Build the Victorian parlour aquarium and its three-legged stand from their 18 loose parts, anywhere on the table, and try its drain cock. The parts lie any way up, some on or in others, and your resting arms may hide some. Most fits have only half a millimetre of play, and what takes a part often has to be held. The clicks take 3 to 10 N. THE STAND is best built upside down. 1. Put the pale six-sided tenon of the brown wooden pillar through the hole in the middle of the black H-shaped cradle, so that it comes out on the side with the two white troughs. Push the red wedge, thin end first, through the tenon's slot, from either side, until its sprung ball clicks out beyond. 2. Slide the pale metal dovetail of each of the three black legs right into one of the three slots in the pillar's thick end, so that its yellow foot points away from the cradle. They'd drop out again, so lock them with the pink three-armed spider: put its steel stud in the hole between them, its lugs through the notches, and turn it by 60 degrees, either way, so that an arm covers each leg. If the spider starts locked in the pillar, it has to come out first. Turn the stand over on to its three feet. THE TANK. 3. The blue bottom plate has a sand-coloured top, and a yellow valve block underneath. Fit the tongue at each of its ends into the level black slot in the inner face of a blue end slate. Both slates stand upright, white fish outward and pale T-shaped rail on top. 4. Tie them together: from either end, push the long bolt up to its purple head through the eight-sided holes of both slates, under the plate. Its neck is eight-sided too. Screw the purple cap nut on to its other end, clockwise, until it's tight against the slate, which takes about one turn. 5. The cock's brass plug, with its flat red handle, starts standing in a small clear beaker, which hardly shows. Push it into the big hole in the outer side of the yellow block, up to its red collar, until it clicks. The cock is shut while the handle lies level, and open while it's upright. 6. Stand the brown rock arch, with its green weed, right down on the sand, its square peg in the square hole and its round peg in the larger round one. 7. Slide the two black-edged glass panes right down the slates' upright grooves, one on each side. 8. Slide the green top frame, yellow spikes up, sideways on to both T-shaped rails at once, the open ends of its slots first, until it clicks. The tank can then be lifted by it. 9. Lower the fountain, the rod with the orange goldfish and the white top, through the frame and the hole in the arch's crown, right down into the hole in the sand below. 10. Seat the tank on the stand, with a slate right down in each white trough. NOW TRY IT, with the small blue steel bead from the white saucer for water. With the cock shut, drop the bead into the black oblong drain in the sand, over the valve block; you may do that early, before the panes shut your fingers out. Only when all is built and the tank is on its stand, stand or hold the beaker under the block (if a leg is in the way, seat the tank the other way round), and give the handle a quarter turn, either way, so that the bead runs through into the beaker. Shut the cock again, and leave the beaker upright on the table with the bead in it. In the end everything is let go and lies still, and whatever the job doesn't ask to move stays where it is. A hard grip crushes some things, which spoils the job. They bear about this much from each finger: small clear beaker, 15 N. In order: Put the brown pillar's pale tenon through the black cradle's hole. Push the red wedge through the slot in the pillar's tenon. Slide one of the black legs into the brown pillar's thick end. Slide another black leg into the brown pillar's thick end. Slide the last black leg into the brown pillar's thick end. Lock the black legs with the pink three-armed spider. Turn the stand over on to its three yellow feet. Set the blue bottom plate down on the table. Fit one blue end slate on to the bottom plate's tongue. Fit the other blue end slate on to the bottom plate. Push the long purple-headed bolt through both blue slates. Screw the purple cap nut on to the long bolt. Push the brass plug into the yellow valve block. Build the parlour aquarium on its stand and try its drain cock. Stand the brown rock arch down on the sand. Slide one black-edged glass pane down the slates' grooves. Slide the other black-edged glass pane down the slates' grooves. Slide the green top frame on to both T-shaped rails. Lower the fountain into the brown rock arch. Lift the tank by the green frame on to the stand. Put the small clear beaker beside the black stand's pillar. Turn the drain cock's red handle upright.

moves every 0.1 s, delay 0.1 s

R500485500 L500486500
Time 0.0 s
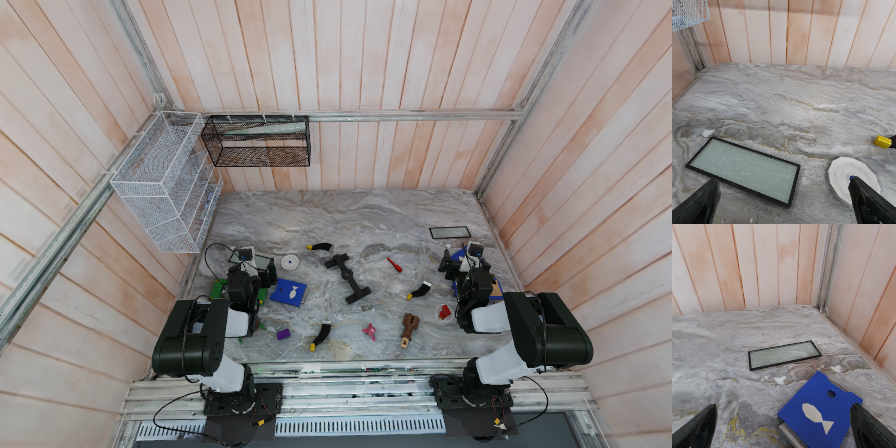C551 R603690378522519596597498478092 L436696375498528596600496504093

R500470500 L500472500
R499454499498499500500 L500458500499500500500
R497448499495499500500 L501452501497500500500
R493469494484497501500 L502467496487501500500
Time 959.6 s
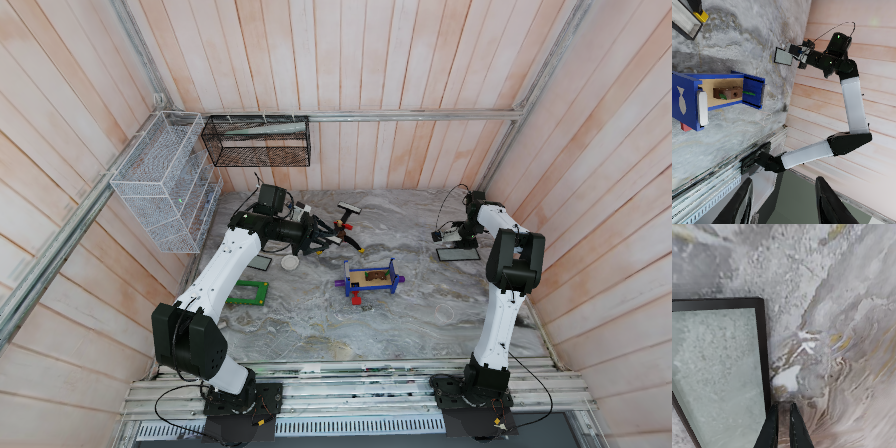C551 R613716401501599514495486599012 L498650362587548515545413520044

R510471506500501489530
R512471506500501488521
R511472505499501487531
R510471505500501486521
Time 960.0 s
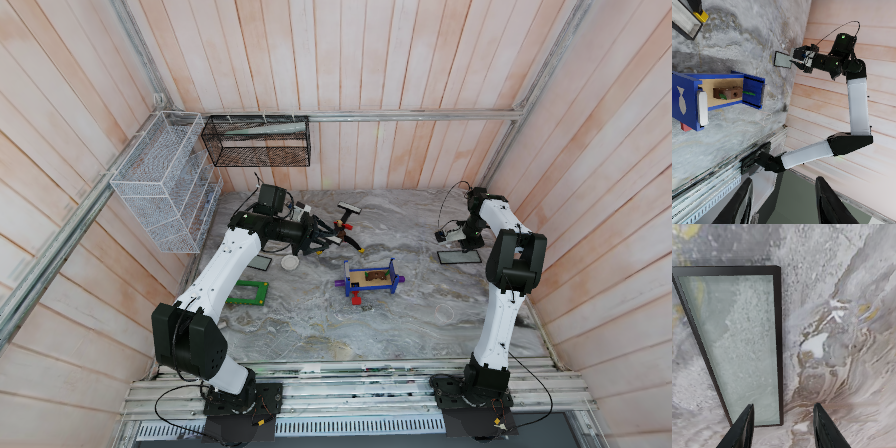C551 R616709397510599505495495600050 L498650362587548515545413520044

R510476505500501486530
R511481504499501486520
R510488509502500489513
R508495514505500492500
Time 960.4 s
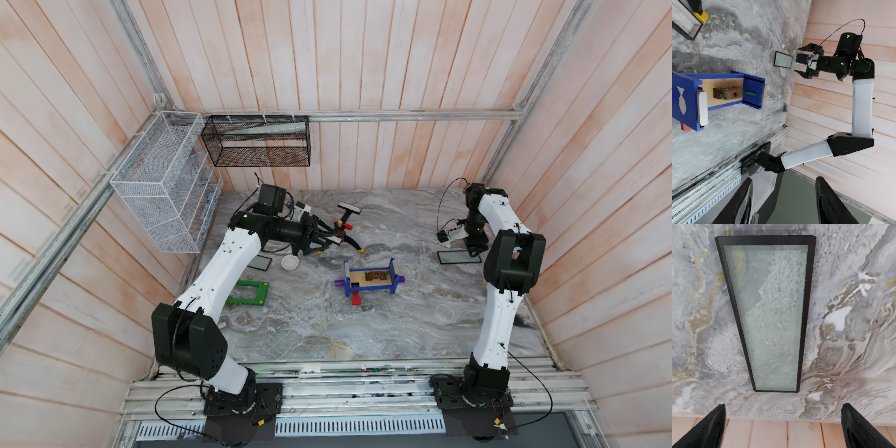C551 R619704393522598497495504600081 L498650362587548515545413520044

R506501516506500495500
R505504518507500497500
R504507518507500497500
R504507519508500497500
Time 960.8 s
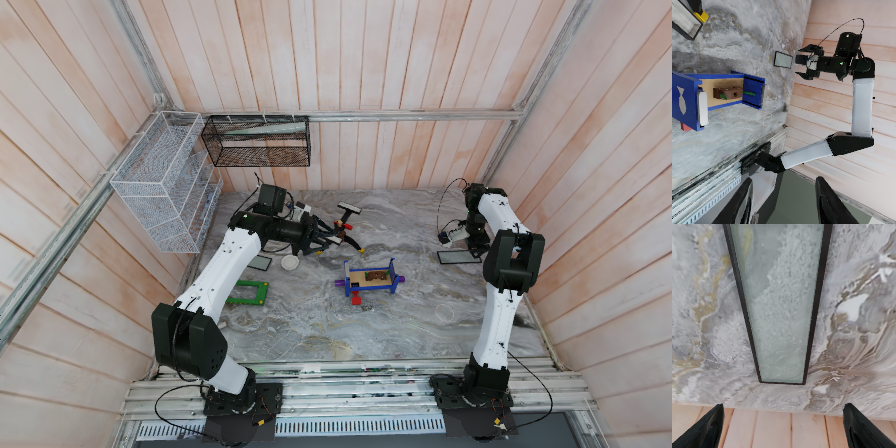C551 R620705392524597495495506600083 L498650362587548515545413520044

R503504520509499497500
R503501522509499498500
R502498523510499498500
R501497523510499498500
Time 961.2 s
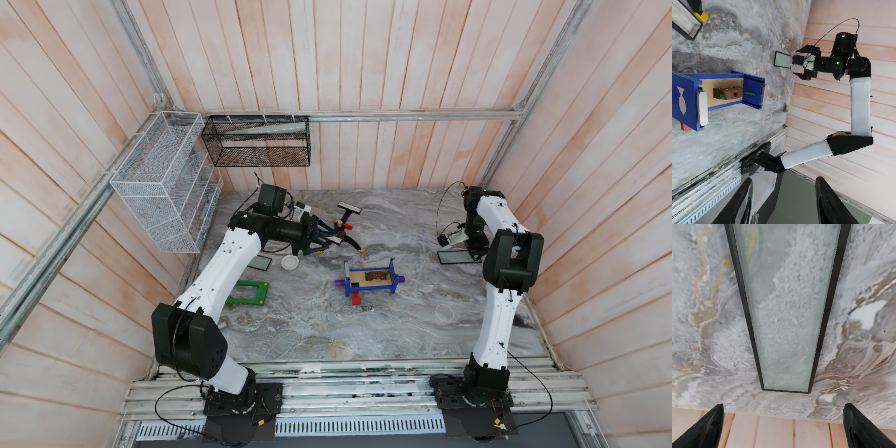C551 R620707391525597494495508600083 L498650362587548515545413520044

R501496523510499498500
R501496523510499498500
R502496522510500498500
R502496522510500498500
R502496522509500498500
R501496522509499498500
R501496522509499498500
R501496522510499498500
R502496522510500498500
R502496522510500498500
R501496522510500498500
R500500500500500500500
hold
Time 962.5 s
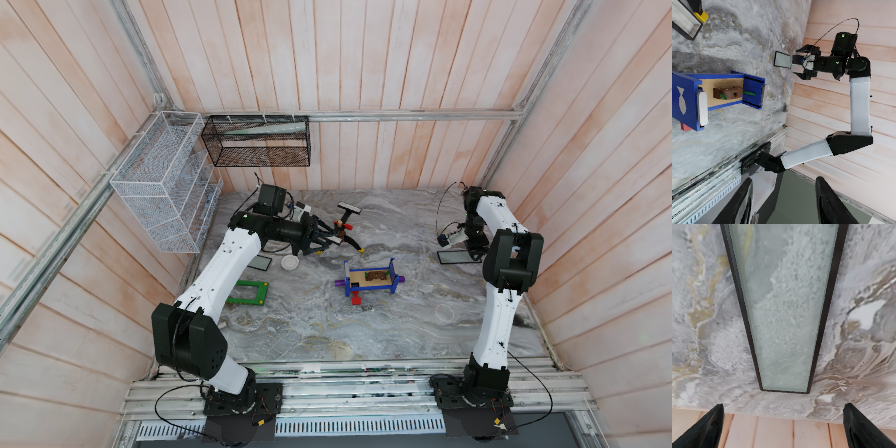C551 R620707392525597494495507600083 L498650362587548515545413520044

hold
R501498509504500499500
R502498513506500499500
R502498514506500499500
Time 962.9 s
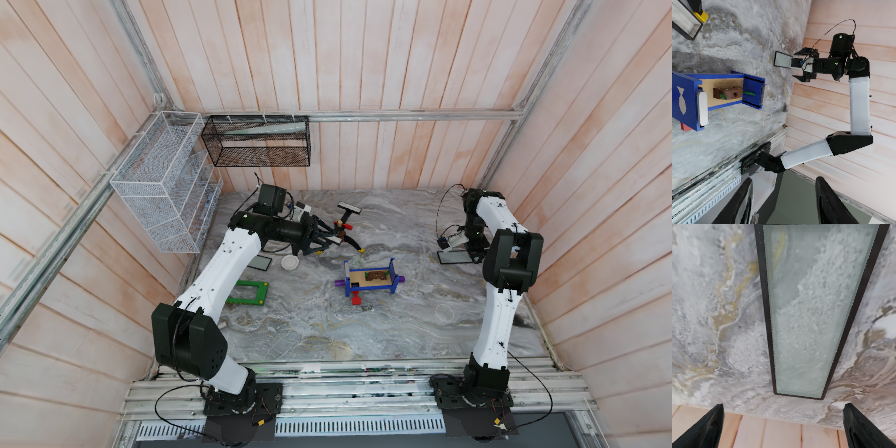C551 R620708388524596489495512599083 L498650362587548515545413520044

R502498514506500499500
R502497520509500499500
R502495525512500498500
R503494530514500498500
R503493532514500498500
R503493531514500498500
R502492528513499498500
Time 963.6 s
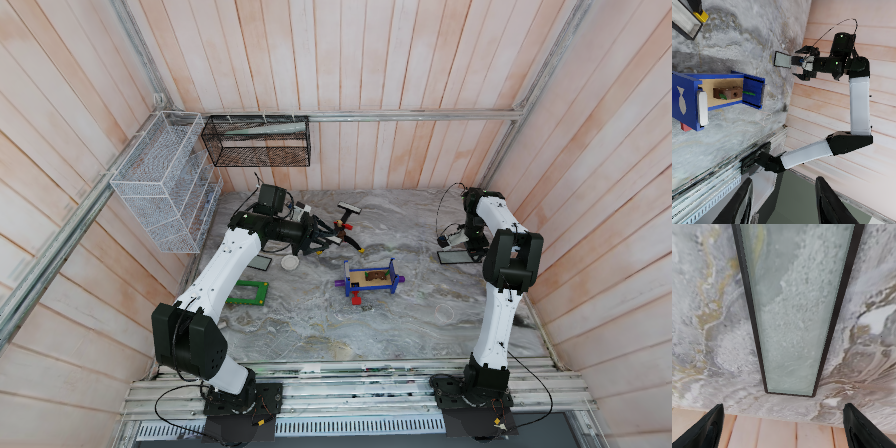C551 R620708391525597493495509600083 L498650362587548515545413520044

R502492529513499498500
R502491529513499498500
R502491530513499498500
R502490531514499498500
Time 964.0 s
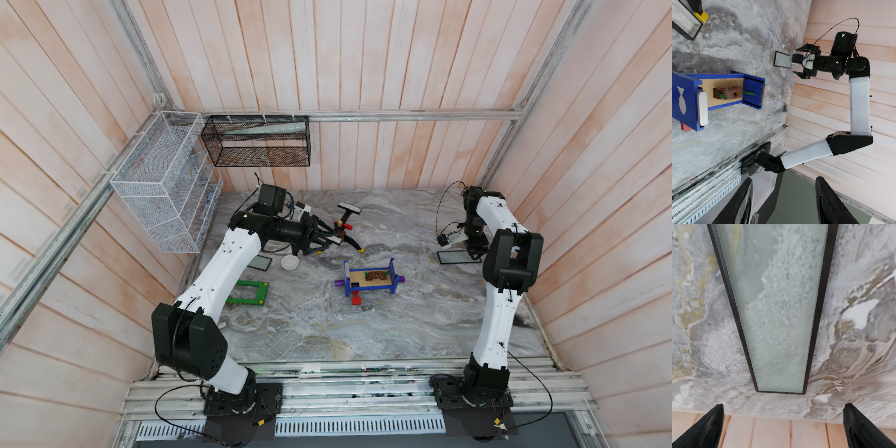C551 R621708393526597497495505600083 L498650362587548515545413520044

R501490529513499498500
R501491527512499498500
R501491524511499498500
R501491523510499498500
